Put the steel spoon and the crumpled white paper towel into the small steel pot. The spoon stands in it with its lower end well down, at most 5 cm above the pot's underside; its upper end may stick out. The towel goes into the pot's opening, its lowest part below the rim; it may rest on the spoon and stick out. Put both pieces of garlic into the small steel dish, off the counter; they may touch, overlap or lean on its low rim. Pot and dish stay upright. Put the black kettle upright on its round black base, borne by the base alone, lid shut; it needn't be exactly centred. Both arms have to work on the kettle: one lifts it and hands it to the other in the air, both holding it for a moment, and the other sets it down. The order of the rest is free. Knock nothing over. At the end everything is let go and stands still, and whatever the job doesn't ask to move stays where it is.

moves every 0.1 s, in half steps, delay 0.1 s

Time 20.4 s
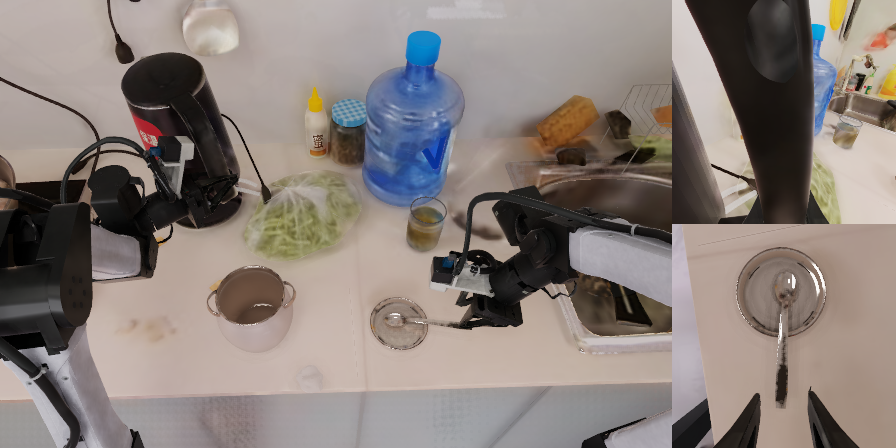C550 R551667341456590506512499599035 L457637392580498561560490421017

L491500511
L492496509
L493496505
L495496503
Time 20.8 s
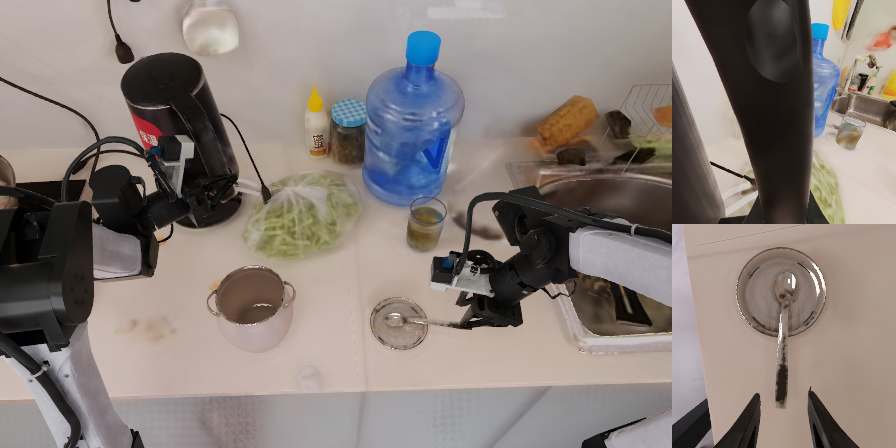C550 R551667341456590506512499599035 L456637393579498562561490421017

hold
hold
hold
hold
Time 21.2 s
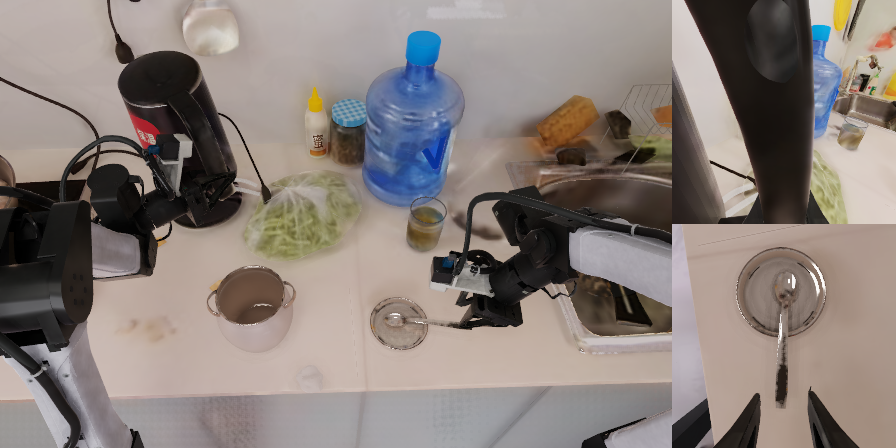C550 R551667341456590506512499599035 L456637394578498562562491422017

hold
L503518500
L502534501497500500490
L503552503495500503490
L504562501492500504490
L504558498495500503490
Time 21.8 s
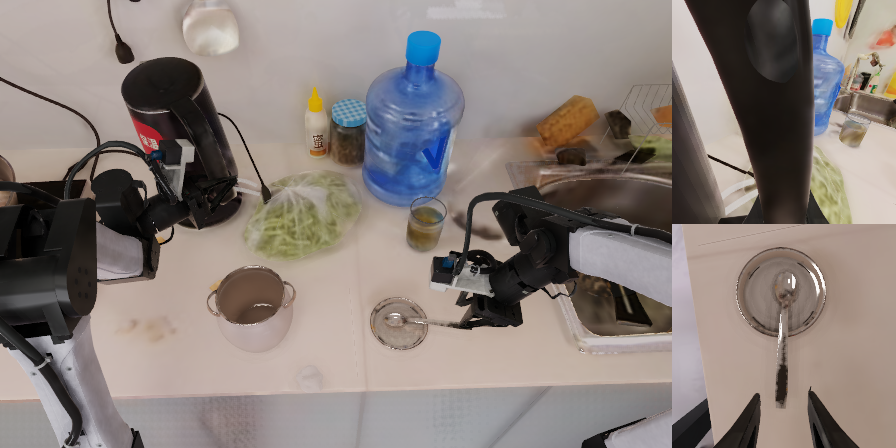C550 R551667341456590506512499599035 L456643395578499562562489422017

L505550497
R496518499500502500500 L507540495
R491536498500506500500 L506536492
R489548494498508499500 L506534489493502502490
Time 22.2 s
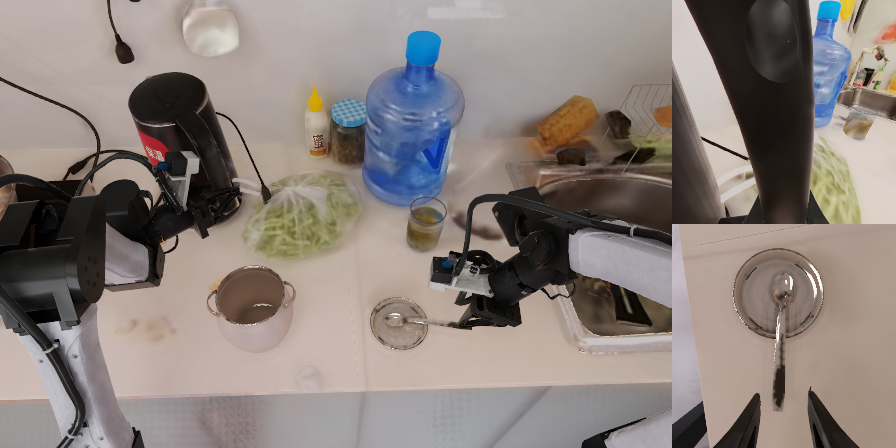C550 R550668342456589508512497599035 L456648395578500563562489422017

R491554492494508498500 L507532488488502498490
R490552490491504495500 L509526486490502500490
R492550488489504494500 L509524486491502498490
R495536491491502495488 L509522486491502498490
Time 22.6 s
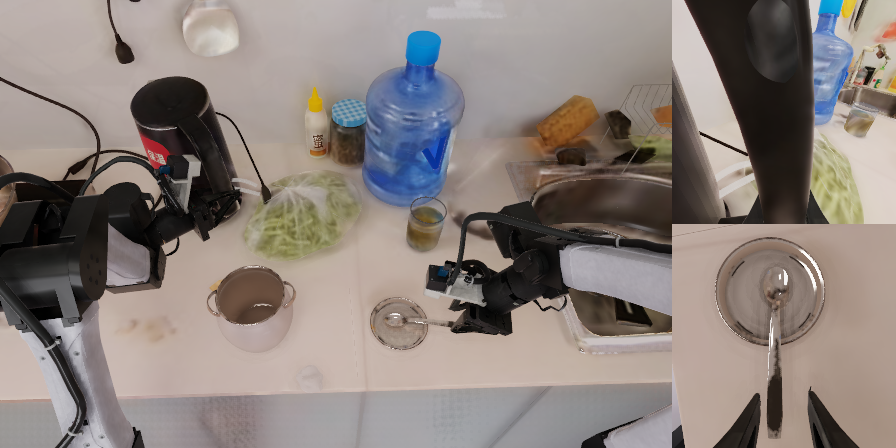C550 R549675342454588511515495599035 L455650395578500563562489423017

R499524492492502494488 L509522486491502498490
R499518494494500495494 L507522488491502498490
R499516494494500495500 L509522486491502498490
R499516494497500495500 L507522488491502498490
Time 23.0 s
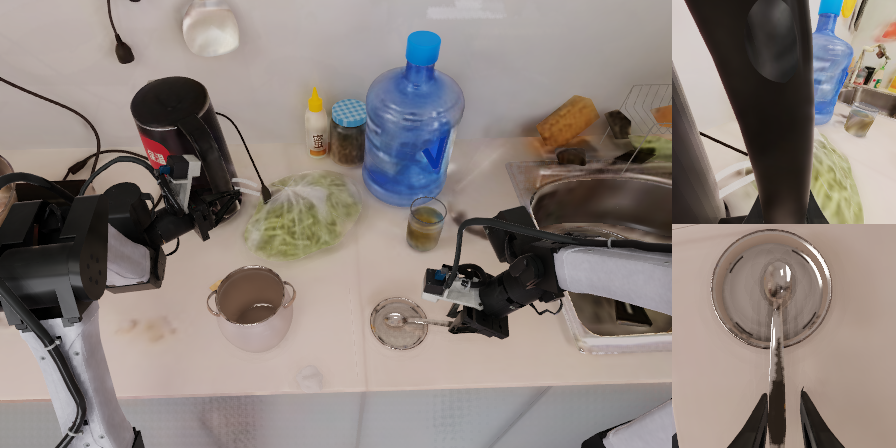C550 R549677342455589510516497599023 L455650395578500563562489423017

R499514494497500495500 L507522488491502498490
R499512494497500495477 L506522487491502498529
R503508497498502496477 L505522488491502498529
R503506500498502496491 L503530490483500496521
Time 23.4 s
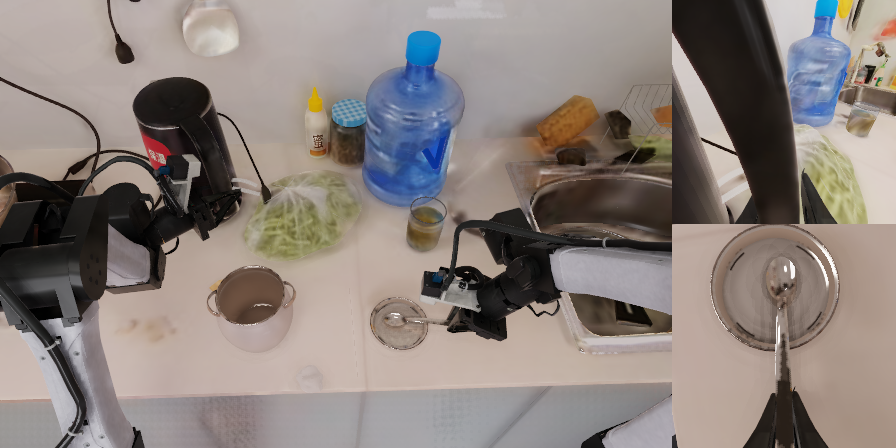C550 R548678341455589509515498599010 L456648395578498563562498422044

R503506500500502497491 L503534490474500491500
R503506500500500497491 L502530491475500490500
R504504498 L502522491481500492500
R504504498 L488512483484500492500
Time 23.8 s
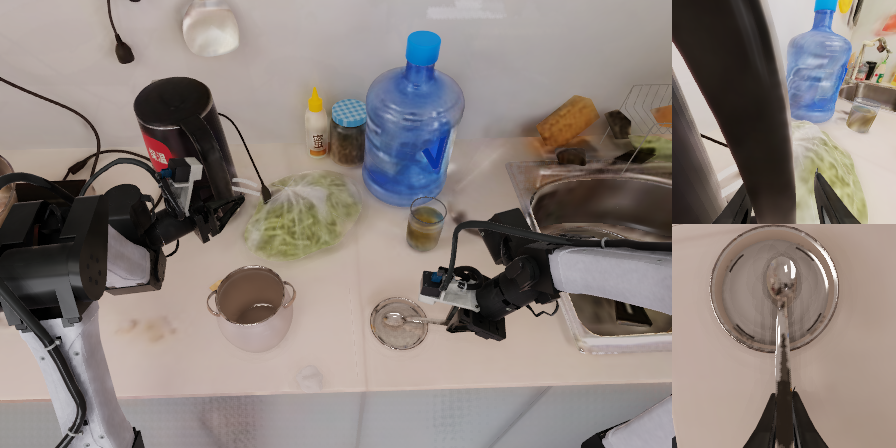C550 R548678342455589509516498599010 L456651395578501563562493422045

R504504498 L475504474487500494500
R504504498 L464488468494500498500
R504504498 L453474466503500500500
R503502500 L451472465506502502500
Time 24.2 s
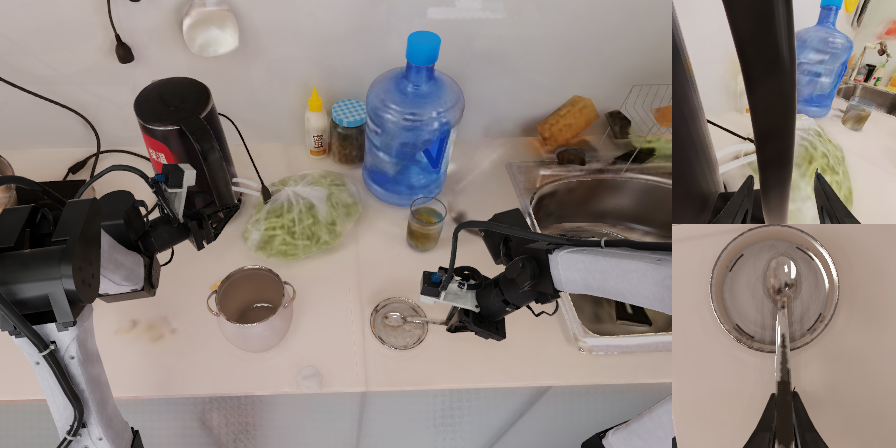C550 R548678342455589509516498599010 L452652391577503564563486424045

R504502498 L454478462507504504500
R503504500 L455490466497502513500
R503502500 L457504470488500521500
R503502500 L450504479493500533500
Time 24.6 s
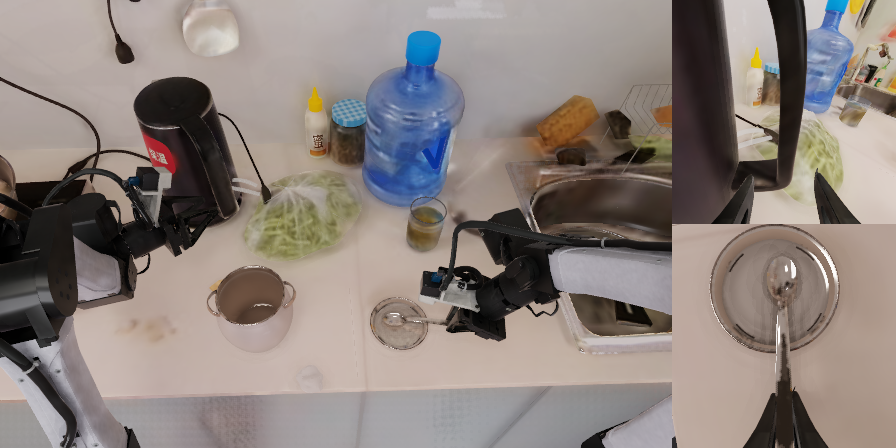C550 R548678342455589509516498599010 L443653385575512565565477428045

L438500491503500544500
L428498509509500552500
L422498519513498557500
L419504524509496559500
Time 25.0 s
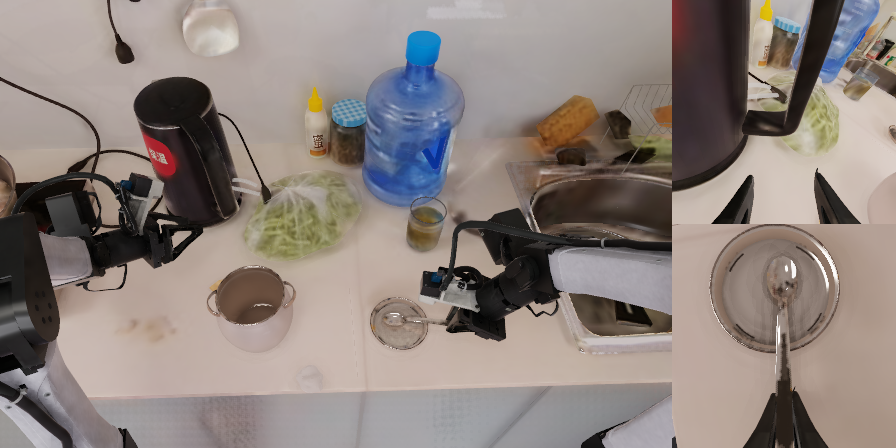C550 R548678341455589509516498599010 L437658380573532561569473432045

L414512526502496558500
L410518525497496557500
L412526526494496552500
L431528521495496537500
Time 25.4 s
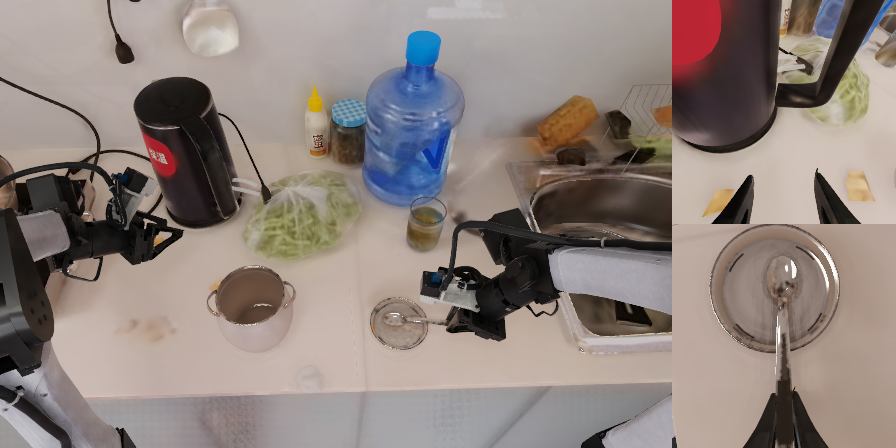C550 R548678341455589509516498599010 L425660381559555559575489435045

L438536516492496532500
L443534513488496527500
L445530514488496524500
L449526515491496521500
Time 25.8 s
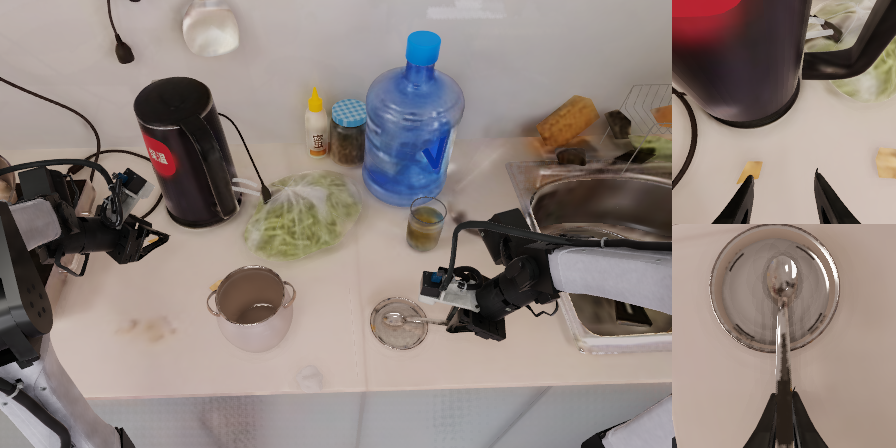C550 R548678341455589509516498599010 L419664381551565557577494437045

L456524513493496518500
L461520512494498513500
L464518512494498511500
L464516512495498509500
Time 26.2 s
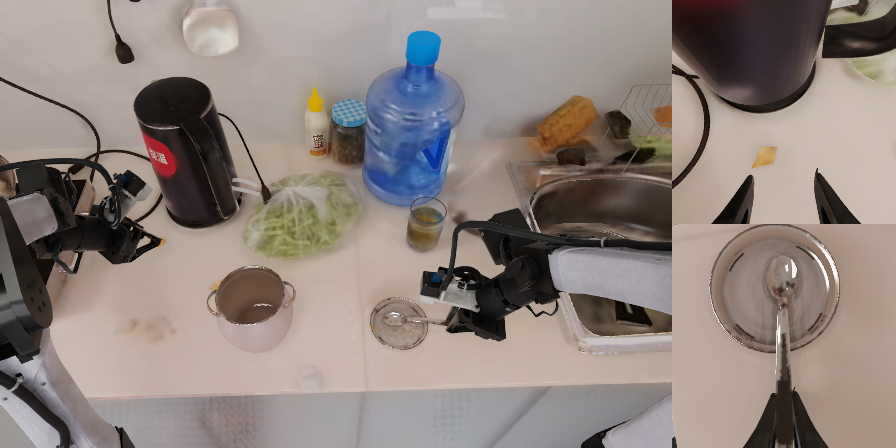C550 R548678341456589509516498599010 L414667382544571554579498438045

L467516512496498507500
L468516510495498506500
L476514511
L480510512
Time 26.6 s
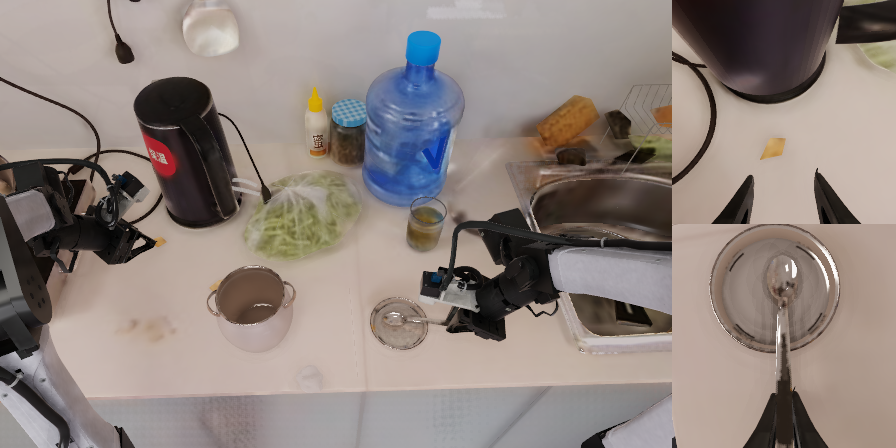C550 R548678341456589509516498599010 L412669382541575552579499439045

L483508512
L486508511
L486508511
L486508511
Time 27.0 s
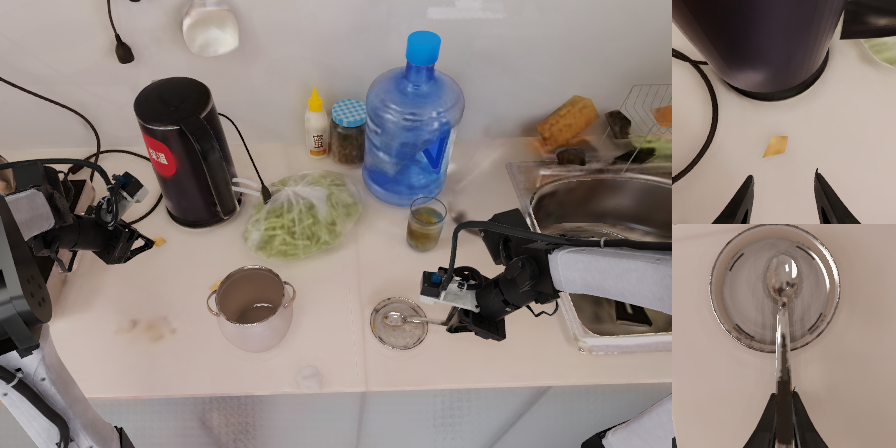C550 R548678341456589509516498599010 L411669382540575552579500439045

L489506507
L493502505
hold
hold
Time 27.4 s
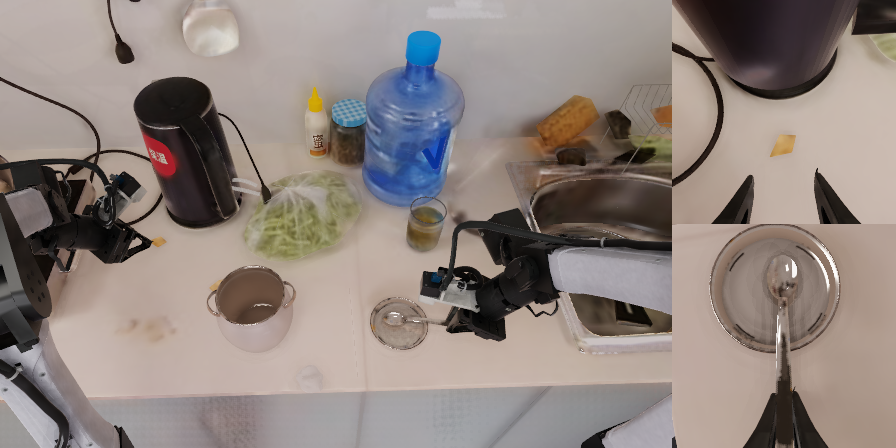C550 R548678341456589509516498599010 L409670383540575552579500439045

hold
hold
R498484509504500501504 L508516506
R495466519509500502500 L514534514
R491438521514498501500 L520548519
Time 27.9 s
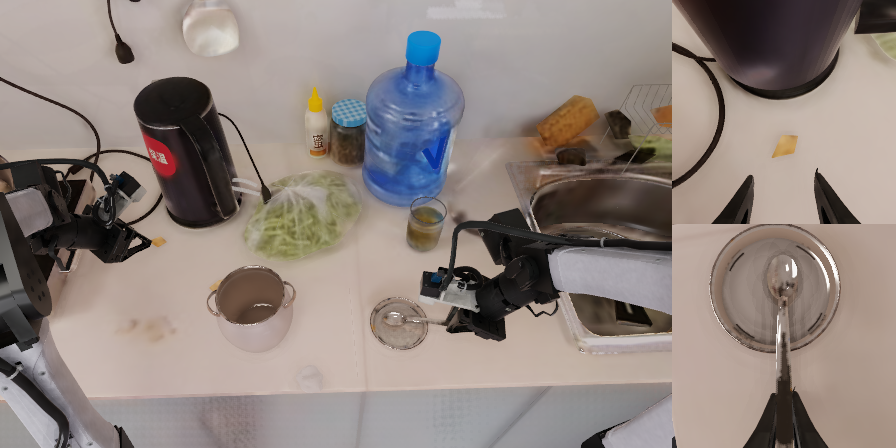C550 R548678341456590508516499599010 L408671385539575553579502439045

R485412524518494500500 L527556514
R466390529531484500500 L532552508495500496500
R444376537541474500500 L532548503493500496500
R445390532537476505500 L526540493493498496500
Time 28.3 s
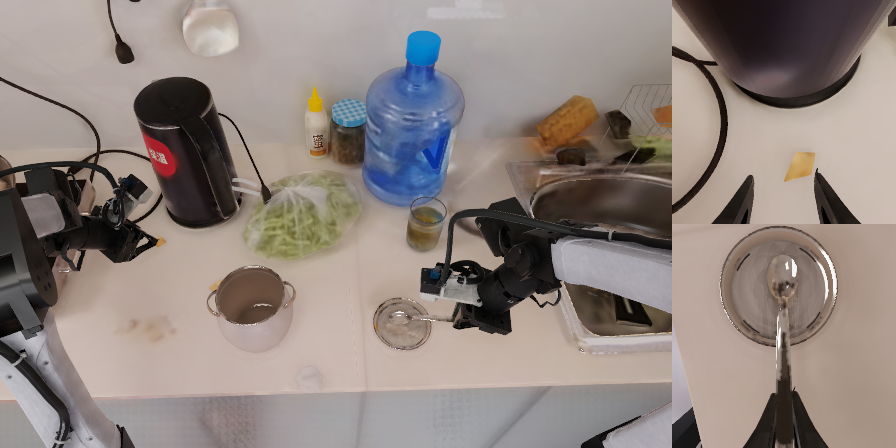C550 R548670342465593510510493599010 L409677389539574555579503439045

R443396528536476504500 L523532488491498498500
R438396525537474502500 L520526485491498498500
R426386524541468500500 L518524484491500498496
R424382526543468501500 L518522484491500498500
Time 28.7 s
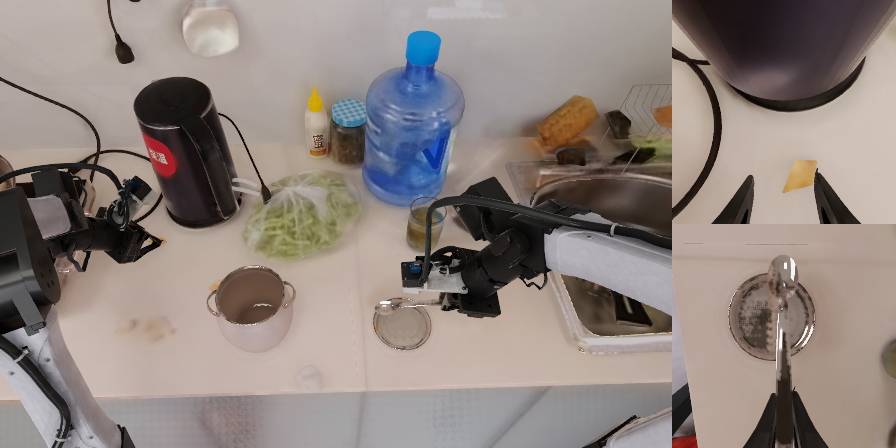C550 R542662344469594516497482598010 L410678389539574555579503439045

R424384526541470500500 L518522484491500498492
R424388523540470499500 L518522484491500498494
R424394520538470498500 L514520486494498498488
R425402519537470496500 L509516489496498499488
